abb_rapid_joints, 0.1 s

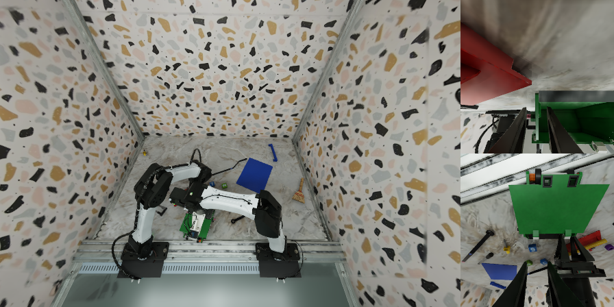R joints 73 110 97 -75 11 -94, 142 40 123, 20 -5 -98, 24 97 0, 30. L joints -37 122 82 -80 11 -20, 195 116 25, -50 13 -86, -24 -97 0, 31. Camera -133 -52 872, 64 -3 -76, 0 -100 4
T_ROB_R: MoveAbsJ [72.8,110.3,96.5,-74.9,11.3,-93.9], vmax, fine, tool0;
T_ROB_R: g_MoveTo 29.8;
T_ROB_L: MoveAbsJ [-37.5,121.6,82.2,-80.1,11.4,-19.8], vmax, fine, tool0;
T_ROB_L: g_MoveTo 31.3;

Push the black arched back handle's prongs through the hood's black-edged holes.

T_ROB_R: MoveAbsJ [72.8,110.3,96.5,-74.9,11.3,-93.8], vmax, fine, tool0;
T_ROB_R: g_MoveTo 30.0;
T_ROB_L: MoveAbsJ [-37.4,121.6,85.0,-82.8,10.9,-19.5], vmax, fine, tool0;
T_ROB_L: g_MoveTo 31.9;
